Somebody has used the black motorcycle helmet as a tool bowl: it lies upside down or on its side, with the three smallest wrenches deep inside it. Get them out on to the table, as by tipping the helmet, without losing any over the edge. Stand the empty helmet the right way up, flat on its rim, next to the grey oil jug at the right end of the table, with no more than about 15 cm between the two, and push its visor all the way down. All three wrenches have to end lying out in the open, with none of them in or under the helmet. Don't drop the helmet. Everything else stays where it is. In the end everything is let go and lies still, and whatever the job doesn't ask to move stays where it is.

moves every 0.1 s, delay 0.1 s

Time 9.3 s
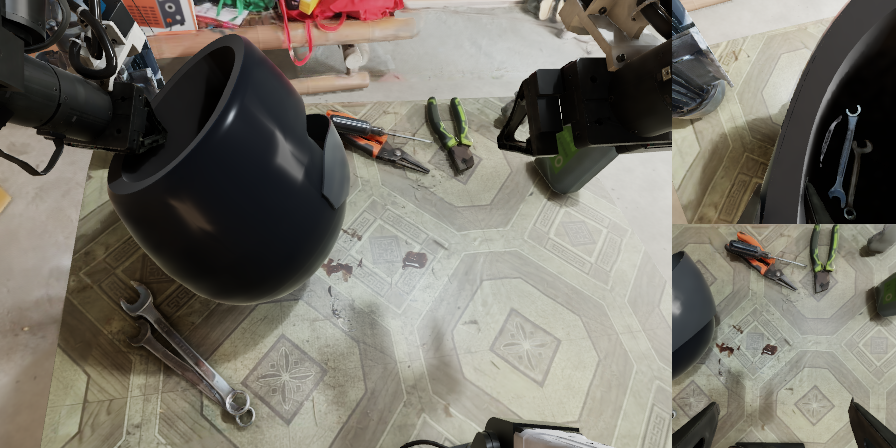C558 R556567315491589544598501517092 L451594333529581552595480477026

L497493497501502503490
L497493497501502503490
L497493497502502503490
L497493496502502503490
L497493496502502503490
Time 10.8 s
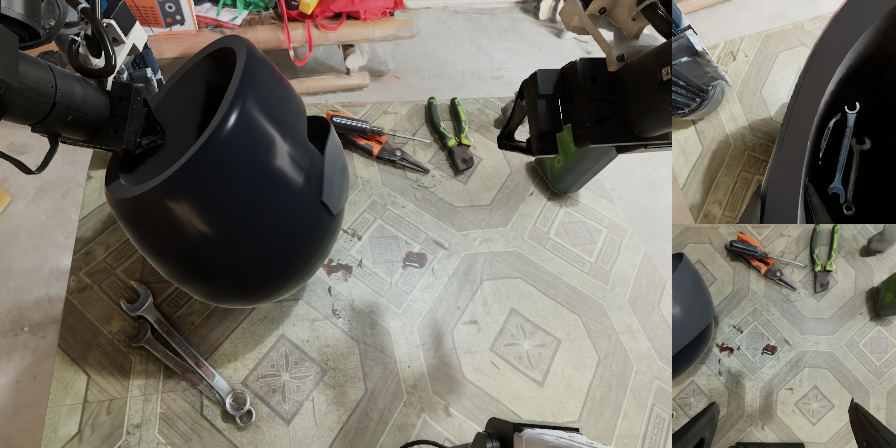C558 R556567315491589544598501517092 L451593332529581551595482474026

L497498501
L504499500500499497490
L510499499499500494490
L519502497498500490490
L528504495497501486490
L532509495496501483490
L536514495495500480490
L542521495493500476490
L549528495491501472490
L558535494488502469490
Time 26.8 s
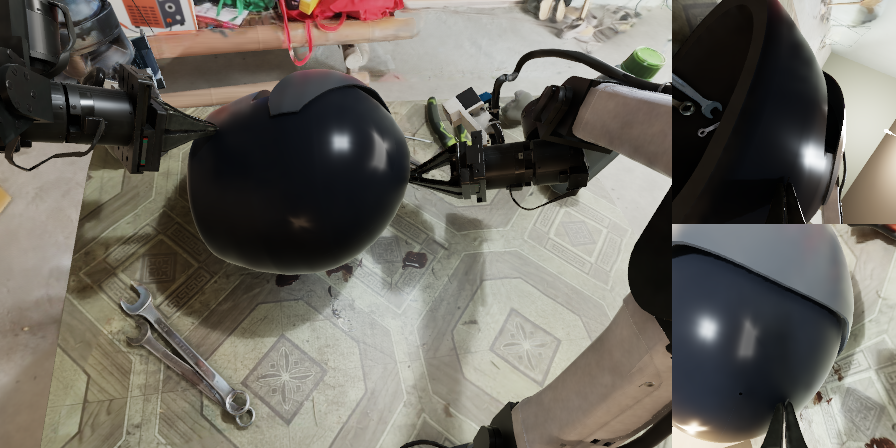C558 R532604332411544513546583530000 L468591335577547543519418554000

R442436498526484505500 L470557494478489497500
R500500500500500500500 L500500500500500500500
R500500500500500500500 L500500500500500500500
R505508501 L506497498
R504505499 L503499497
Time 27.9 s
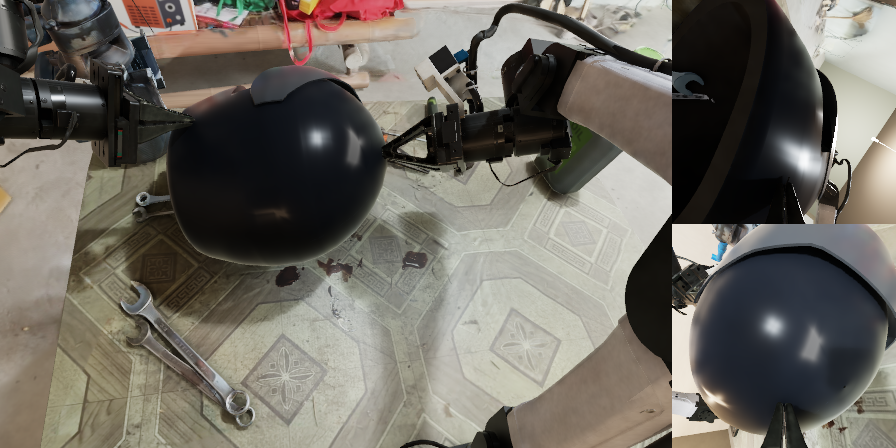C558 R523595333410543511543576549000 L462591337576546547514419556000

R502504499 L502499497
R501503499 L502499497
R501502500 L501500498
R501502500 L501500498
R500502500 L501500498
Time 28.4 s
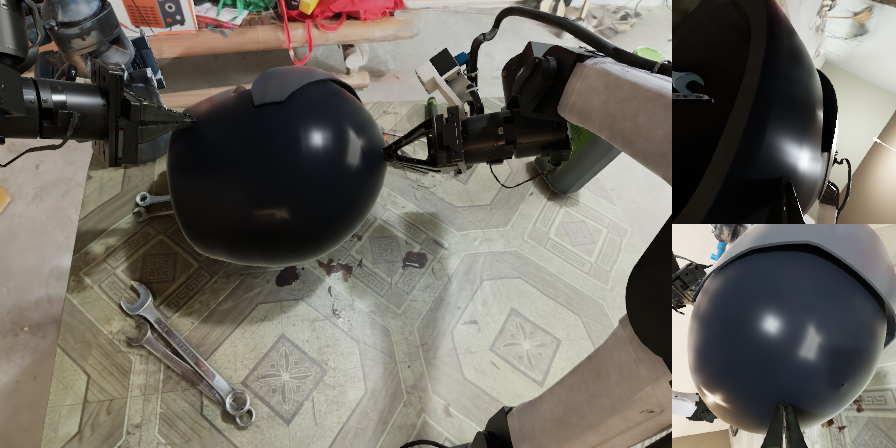C558 R523596333410543511543576548000 L462591337575546547515419556000

R500502500 L501500498
R501502500 L501500498
hold
L499501498
hold
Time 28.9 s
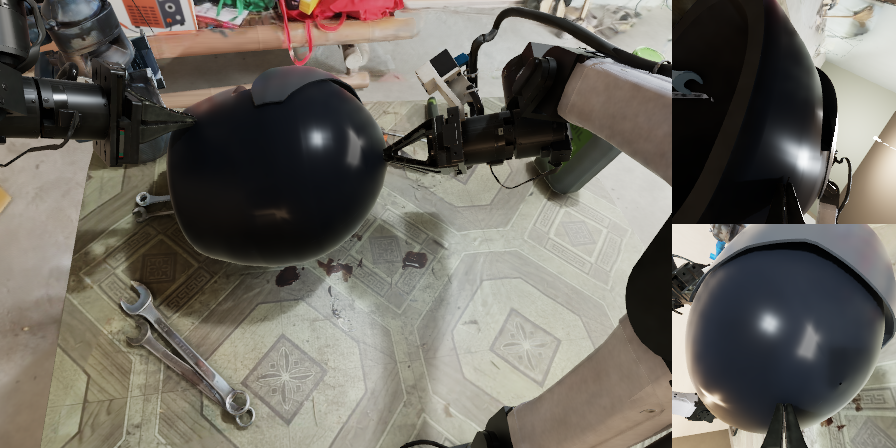C558 R523596333411544511543576548000 L463590337576546547515418556000

hold
hold
hold
R505499500503502499500 L495499499500498500500
R511498500505503498500 L491497499500497500500
R520499500511506495500 L481495499501494501500
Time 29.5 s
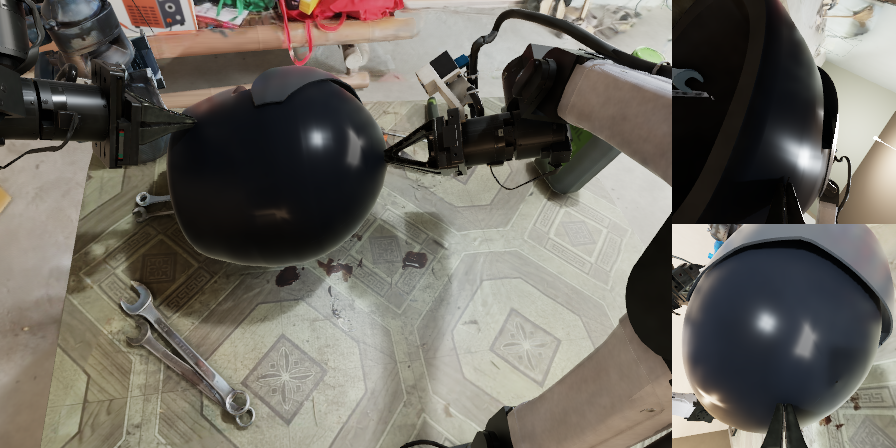C558 R523597333411544511544576548000 L463590336576546547515418556000

R527495502518508493500 L470494500503492503500
R535496502527511490500 L458500499505490506500
R538498503532512488500 L453508499507489509500
R540507503533511488500 L462527499506492511500
R539514504532510490500 L473540499505495513500
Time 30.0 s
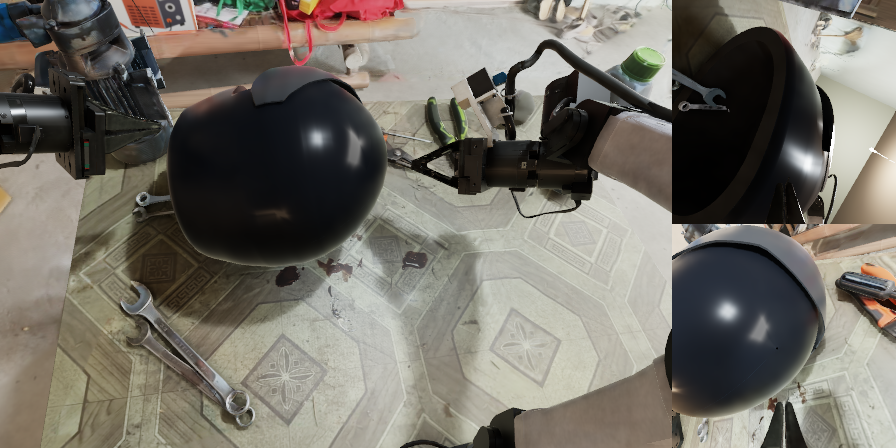C558 R537603335420547537559554560000 L451592334569547555513417555000

R537519504531507491500 L488549499504500513500
R535520503529505492500 L495552500504502513500
R532518504529503492500 L502555503504504512500
R529522504527501494500 L507562503502505511500
R524524500521499495500 L512561503500507509500
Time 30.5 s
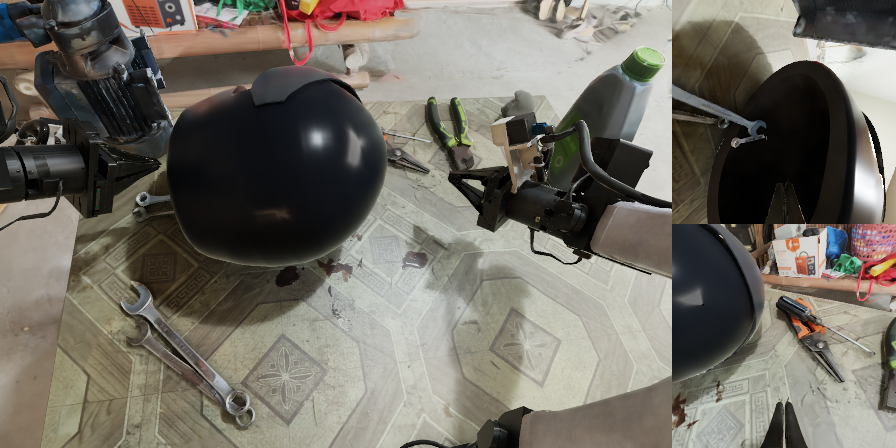C558 R554613340434535566573512567000 L449610333562552558526416547000

R519521498518498496500 L513555503500507508500
R514512499517497496500 L510544506501506507500
R511509498514497496500 L508537506501505506500
R506504497509497498500 L504528505500504504500
R504500498507497499500 L502523505500503503500
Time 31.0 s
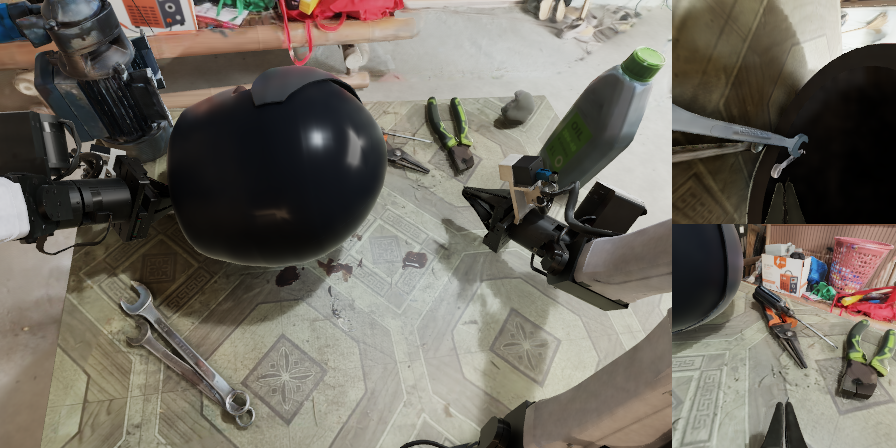C558 R563624341437524574574490566000 L455626333564556553536417543000

R501496498506497500500 L499516505
R500495498504497500500 L499512505
R498494497503497501500 L499509505
R499493498502497501500 L498509505
R499493498502498501500 L498509505
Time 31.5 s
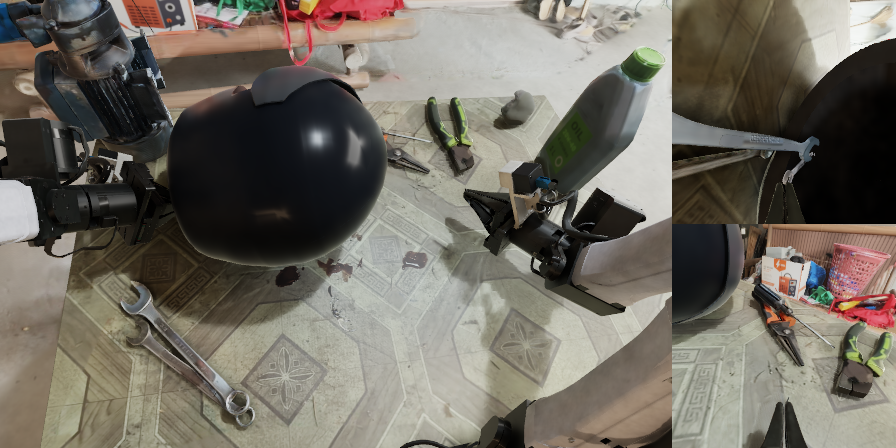C558 R563625341437523574574486566000 L455629333564556552538418542000

R499493498502498501500 L498509505
R500493499 L498507505
R500494500 L498502505
R500495501 L499498505
R500495501 L499496505
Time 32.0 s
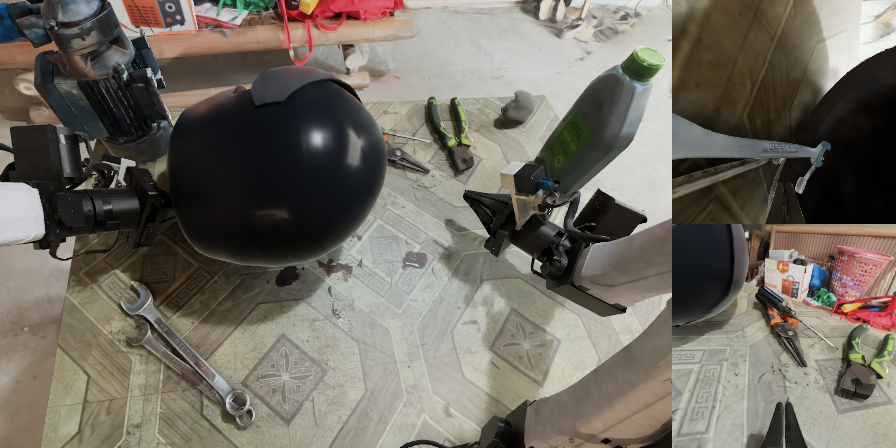C558 R563624340435521573573487568000 L455632333564557551539418543000

R501496501 L499496504
R501496501 L499497504
R501496501 L500498502
R501496501
R501496501
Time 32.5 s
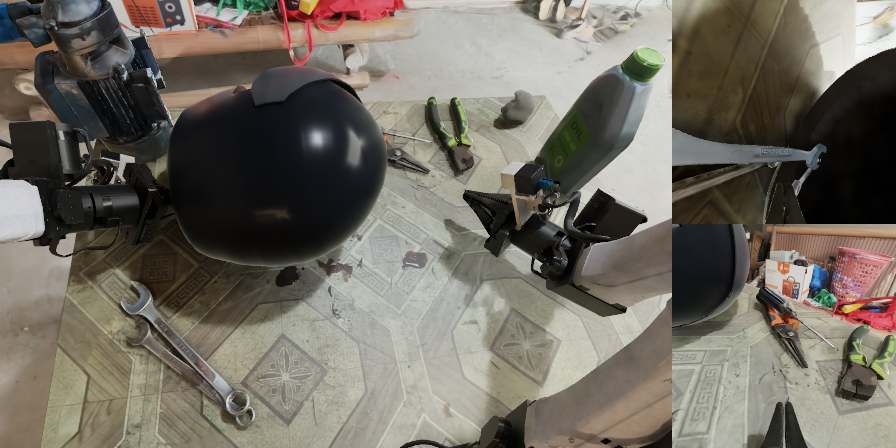C558 R563624340435521573572487568000 L455631334564557552539418542000

R501497501
hold
hold
hold
L504499499500500500516
L509498497500500500516
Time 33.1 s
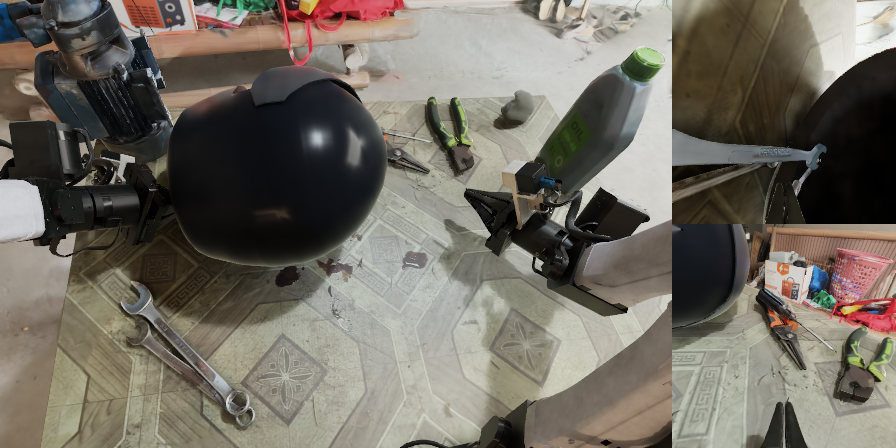C558 R563623340435521573572486568000 L455631335564557552539418542002

L513501498499500500511
L515503498
L516505495497499498500
L516507491496500497500
L516509489493502496500
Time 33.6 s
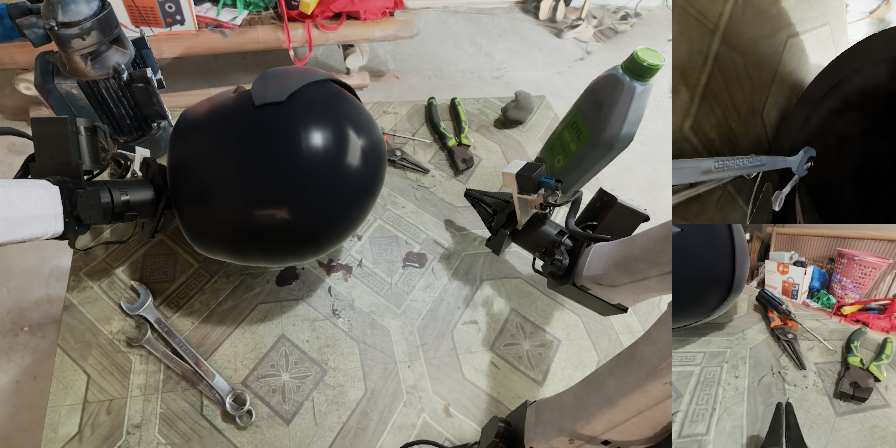C558 R563623340435521573572486568000 L460630337564556553541417538015

L517511487492504495500
L518510492493504495500
L520506498494504496500
L524506501494504497500
L525505502495504497500
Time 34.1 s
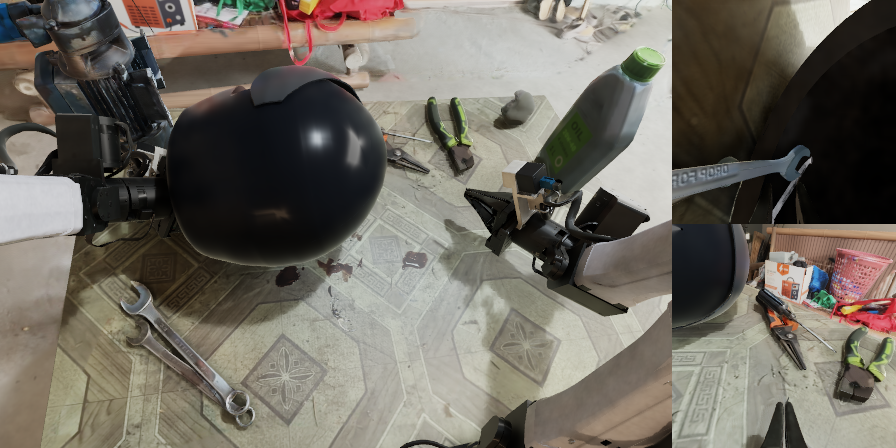C558 R563623340435521573572486568000 L466630337567555549541417538015

L525504501495503498500
L524503499495502498500
L525502497496502499500
L524502498496501499500
L523502497497501500500
